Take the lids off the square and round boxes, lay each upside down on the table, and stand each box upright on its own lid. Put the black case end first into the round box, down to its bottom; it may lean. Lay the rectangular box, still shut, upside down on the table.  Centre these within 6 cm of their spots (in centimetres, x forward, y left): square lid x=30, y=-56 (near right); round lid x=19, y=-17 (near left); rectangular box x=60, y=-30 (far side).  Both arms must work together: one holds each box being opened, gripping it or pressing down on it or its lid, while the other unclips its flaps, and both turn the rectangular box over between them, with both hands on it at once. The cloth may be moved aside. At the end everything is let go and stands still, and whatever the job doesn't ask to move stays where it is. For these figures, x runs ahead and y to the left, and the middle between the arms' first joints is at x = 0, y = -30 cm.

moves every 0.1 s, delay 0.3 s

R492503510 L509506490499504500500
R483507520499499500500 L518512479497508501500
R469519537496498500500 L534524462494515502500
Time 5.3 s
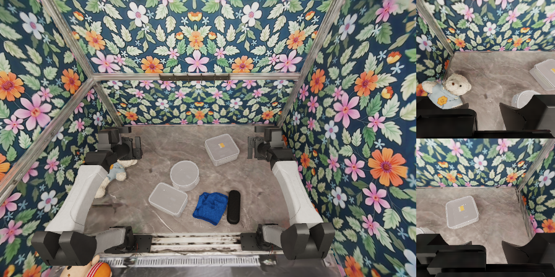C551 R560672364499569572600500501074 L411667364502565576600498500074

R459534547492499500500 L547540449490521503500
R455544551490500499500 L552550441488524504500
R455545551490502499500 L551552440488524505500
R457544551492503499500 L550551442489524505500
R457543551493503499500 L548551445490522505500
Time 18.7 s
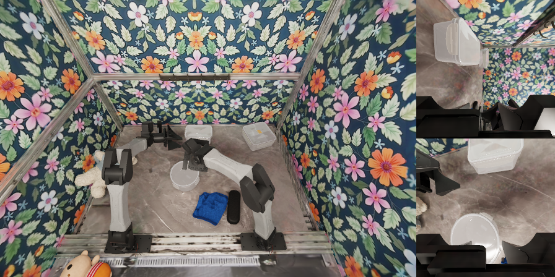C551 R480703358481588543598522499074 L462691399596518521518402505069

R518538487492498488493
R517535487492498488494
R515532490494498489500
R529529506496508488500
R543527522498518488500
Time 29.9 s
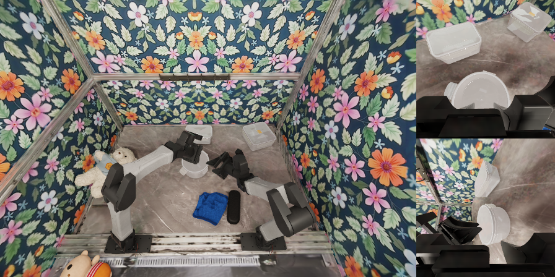C551 R501699361434536566537592487070 L481702377533580551588494452045

R490508503497497511500 L485539484491501509500
R488495511501497509500 L483547481488501510500
R491486512504498507500 L483546481488501510500
R492483511505498505500 L483545482488500509500
R496494500500498503500 L484545482488500508500
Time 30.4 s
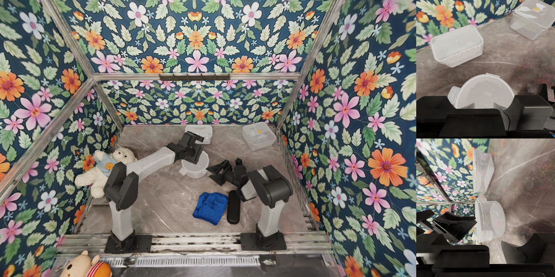C551 R499709359427527563522596485070 L481703379531578554587499451045

R498504492496498501500 L484545482488500508500
R498503493496498501500 L484545482488500509500
R498501494497498501500 L484545482488500509500
R498498497 L484544482488500508500
R498497497 L484545482488500508500
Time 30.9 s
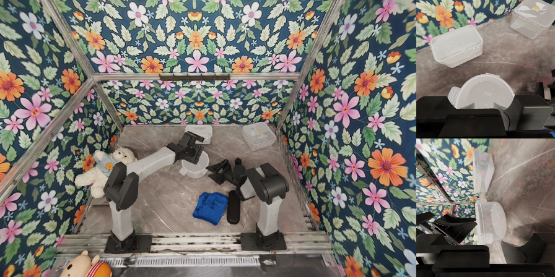C551 R499709360427526563521597484070 L481703379531578554587499451045

R497497497 L484545482488500508500
R498497497 L484545482488500508500
R498496497 L483545482488500509500
R497496498 L483545482488500509500
R497496498 L484545482488500508500
R497495498 L484544482488500508500
R497495498 L484545482488500508500
R497495498 L484545482488500508500
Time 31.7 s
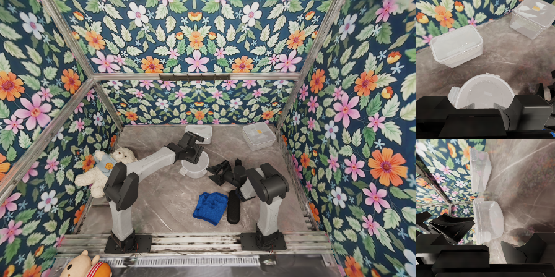C551 R499710359427527563521596483070 L481703379531578554587499451045

R497495498 L483545482488500508500
R497495498 L483545482488500509500
R498496498 L483545481487500509500
R498495499 L484545482488500508500
R499496500 L484544482488500508500
R499496501 L484545482488500508500
R499496501 L484545482488500508500
R499496501 L484545482488500508500
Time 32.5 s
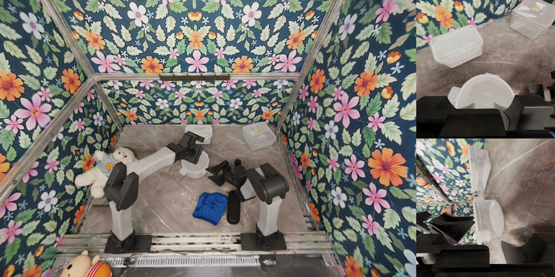C551 R499710359426527562520596482070 L481703379531578554587499451045

R499496501 L483545482488500509500
R499496501 L483545481487500509500
R499496501 L484545482488500508500
R499496501 L484544483488500508500
R500496501 L484545482488500508500
R493493511503500501500 L484545482488500508500
R486490521504500502500 L484545482488500508500
R481490527504500502500 L483545482488500509500
R482496527 L483545482488500509500
R489492518502502500500 L483545482488500508500
R495482513504503501500 L484545482488500508500
R498474511505503501500 L484545481487501508500
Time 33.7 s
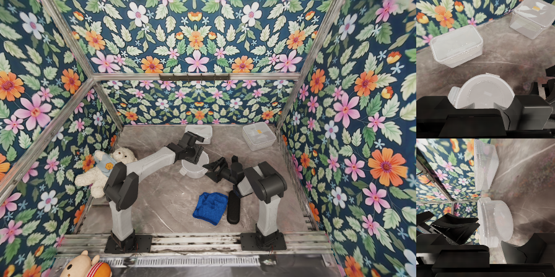C551 R493707363424523560518597486070 L481703379531578554587499451045

R498466510505503501500 L484545481487501508500
R499460510507503502500 L485544482488501508500
R500457510507503502500 L485545482488500508500
R507463507508503502500 L485545482487500508500
R512467503509503503500 L485545481487500508500
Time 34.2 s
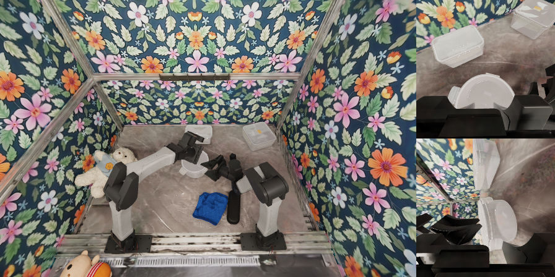C551 R492705363425528559520596481071 L480703379530578555587500451045

R513467500510503504500 L485545482488501508500
R512468499509502504500 L485545482488501508500
R514469497509501504500 L485545482487501508500
R516472494509501504500 L485545481487500508500
R520476490509501503500 L485545482488500508500
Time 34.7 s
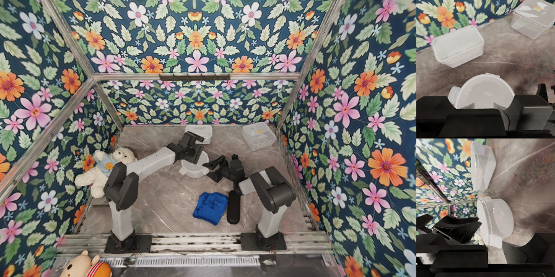C551 R495703361427531561522595478071 L480703379530578555587500451045

R523485487508501502500 L485545482488500508500
R520471505506497501500 L485545481487501508500
R514454523505492500500 L485545481487501508500
R508453543507486501500 L485545481487501508500
R504460553511482503500 L485545482488501508500
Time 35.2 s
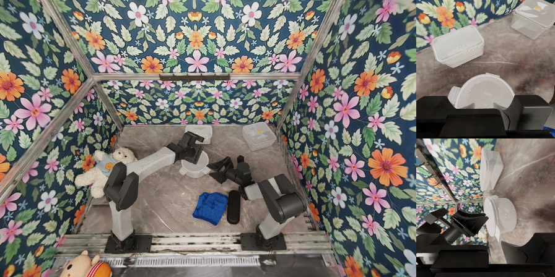C551 R502697356426526561519596481071 L480703379530578555587500451045

R503485551507480501500 L485545482488501508500
R502505545503479500500 L485545482487500508500
R501508542505479501500 L485545481487500508500
R502506542508479502500 L485545482488500508500
R501514540507481501500 L485544482488501508500
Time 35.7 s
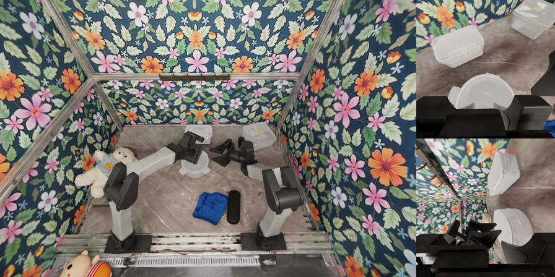C551 R503688377415525546520597484071 L480703379530578555587500451045

R501522539507482501500 L485544482488501508500
R495537529508483502500 L485545481487501508500
R490548520508485502500 L485545482487500508500
R492547506505489501500 L485544482488500508500
R495539498504494500500 L485544482488500508500
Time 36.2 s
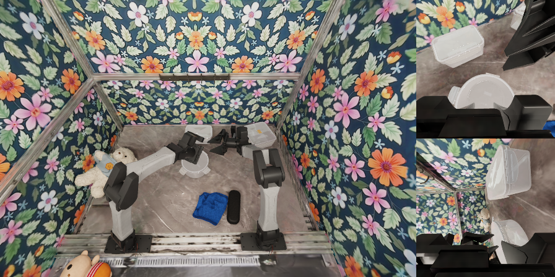C551 R500695394406522525520598491071 L480703379530578555587500451045

R490509492508496501500 L485544482488501508500
R486486490511498502500 L485545482487501508500
R484487485506499501500 L485545481487501508500
R483487483 L485544482488500508500
R489484492503501500500 L485544482488500508500
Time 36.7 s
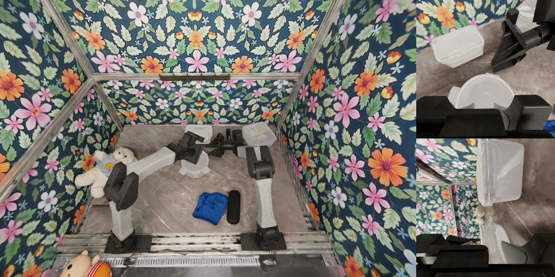C551 R497708394403519517519598498071 L480703379530578555587500451045

R496484499 L485545482488501508500
R496472501503501500500 L485544482487501508500
R496461503504501501500 L485545481487501508500
R497454503506500501500 L485544482488500507500
R497451503507500502500 L486544482488501507500
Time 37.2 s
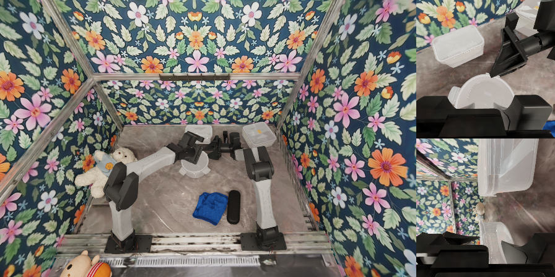C551 R494708390404520517520598497071 L480703379530578555587500452045

R503468507505500502500 L485545481487501508500
R509478511503499502500 L484546481487501508500
R511476514504499502500 L485545482488500508500
R512474515506498503500 L485545482488500508500
R514474517508498503500 L485545482487500508500
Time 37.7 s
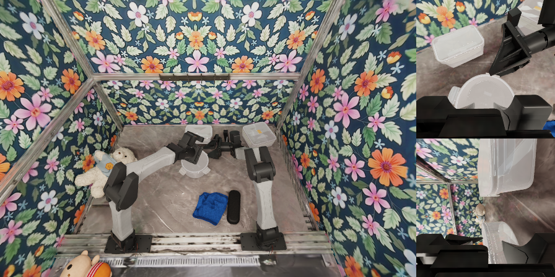C551 R494705390404523518522597492071 L480703379530578555587500451045

R515474517508498504500 L485545481487501508500
R512487511520496504488 L485545482488501508500
R506503503529494504488 L485545482488501508500
R500511497524494503492 L485545482487501508500
R496523491510496501500 L485545482487501508500
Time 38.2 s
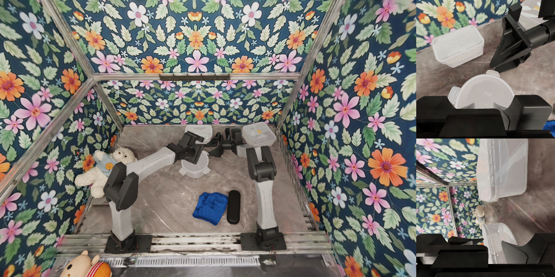C551 R498702395405522521522597496061 L480703379530578555588500452045

R497524492 L486544482488501508500
R497519494 L486544482488501507500
R498515495498499499500 L485544482487501508500
R497515494497499499500 L485545481487501508500
R498515494497499499500 L486544482487501508500
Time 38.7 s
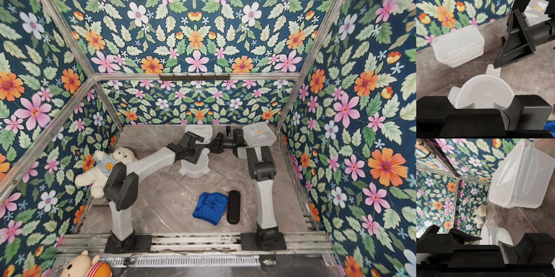C551 R497703394403514520518597518053 L480703379530578555588500452045

R499515495 L486544482487501508500
R500514497 L486544482488501507500
R501513498 L486544482488501507500
R501513498 L486545481487501508500
R501514498 L485545481487501508500
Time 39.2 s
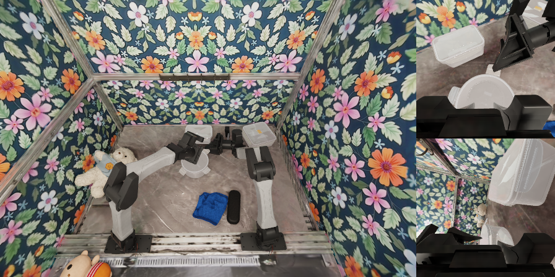C551 R496703393403515519518597517053 L480703379530578555588500452045

R501513498 L486544482487501508500
R501513498 L486544482487501508500
R501513498 L486544482488501507500
R501513498 L486544482488501508500
R501513498 L485545482487501508500
R501512498 L485545482487501508500
R501509498 L486544482487501508500
R501504499 L486544482487501508500
L486544482488501507500
L486544482488501507500
L485545482487501508500
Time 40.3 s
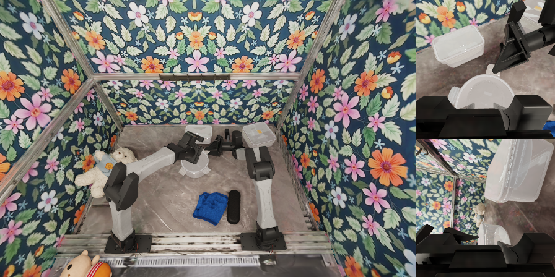C551 R497707392403516518519597514053 L480703379530578555588500452045

R499495504503500500490 L485545481487501508500
R498492507504500500490 L486544482487501508500
R498488508504500501480 L486545482487501508500
R498483508505500501484 L486544482488501507500
R498483508505500501477 L486544482488501508500
R498484508505500501494 L485545481487501508500
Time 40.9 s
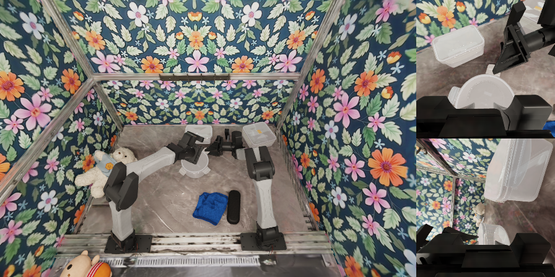C551 R497707392403516518519597514033 L480703379530578555588500452045

R498484508505500501493 L485545482487501508500
R499487508505501500505 L486544482487501508500
R499488508505501500500 L486544482487501508500
R499487508505501500500 L486544482488501507500
R499487508505501500500 L486544482488501508500
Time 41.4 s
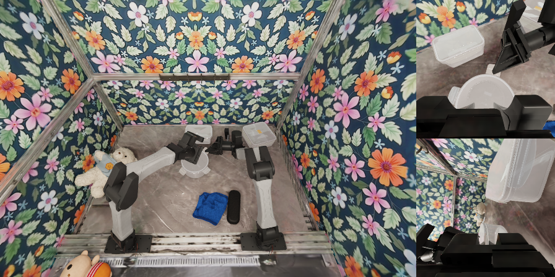C551 R496706392403515517518597515008 L480703379530578555588500452045

R499487509505501500492 L495506495497501501500
R499486509505502501492 L504467509507500494500
R499488509504502500500 L502458506506500495500
R499488509504502500500 L500449503505501496500
R499477509507503500500 L477439512506495495500
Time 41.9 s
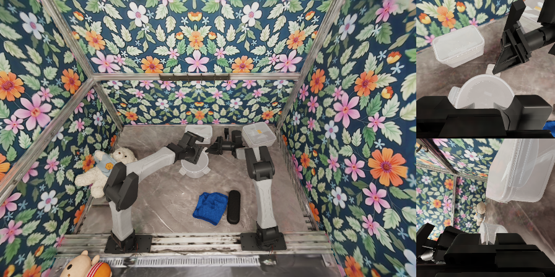C551 R496706392402515516518597516004 L480703379530578555588500452045

R499466509509503499497 L457430523508489494500
R499461509511503497497 L439432528509484493500
R499456509514503496497 L432436531511482493500
R498450510518502496497 L433445526510483495500
R497445510520502495497 L434451522508484496500
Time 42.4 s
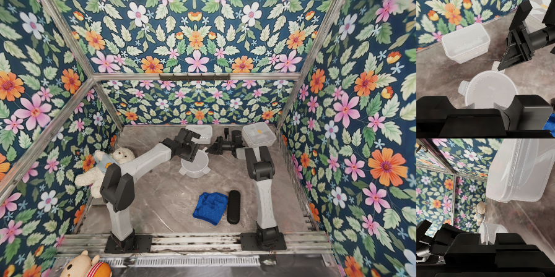C551 R497705391403517516520597513004 L469694380524580554591500459045

R496440511522502496497 L433454522508483497500
R497437513523502497497 L432453523509483497500
R498446513520502498497 L436461523508484497500
R499457512516503499497 L440470523506485498500
R499487507507502499497 L454471520508489498500
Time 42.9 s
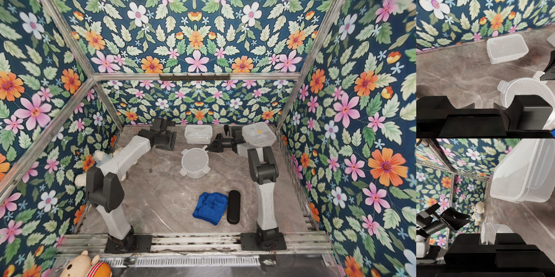C551 R496697391404522518526594521004 L441687388510580559599500483045

R499511502499502498497 L466472519509492498500
R499510502 L482478514507496499500
R499509503 L491479512507498499500
R499506503 L499492505503501499500
R499502504 L503504499499502500500
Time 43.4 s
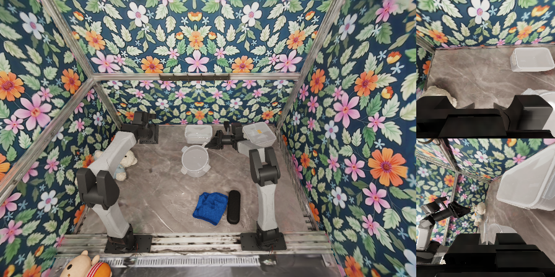C551 R496695391404522518527593526004 L423682393501578562600500499045

R499501504 L503504499
R499501504 L501503499
R499501504
R499501504
R500501503
